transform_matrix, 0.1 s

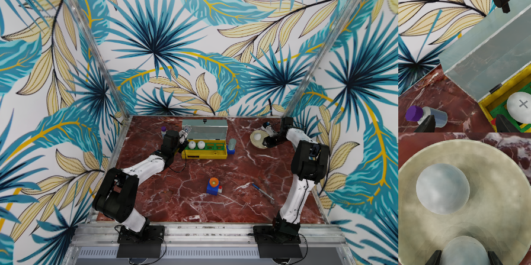R 492 -378 39, 39 19 -90, 46 -89 2, 44. L 443 146 165, 87 -20 -45, -42 -79 -45, 58. Camera -106 55 889, 62 -1 -78, 0 -100 1
right matrix: 0.796 0.461 0.391 0.492 0.423 -0.887 0.185 -0.378 0.433 0.018 -0.901 0.039; gripper: 0.044
left matrix: 0.259 -0.417 0.871 0.443 -0.580 -0.788 -0.205 0.146 0.772 -0.453 -0.446 0.165; gripper: 0.058

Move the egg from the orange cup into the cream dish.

right matrix: 0.758 0.498 0.422 0.500 0.432 -0.867 0.248 -0.370 0.489 -0.005 -0.872 0.039; gripper: 0.040
left matrix: 0.481 -0.339 0.808 0.456 -0.444 -0.890 -0.109 0.154 0.756 -0.306 -0.578 0.154; gripper: 0.059
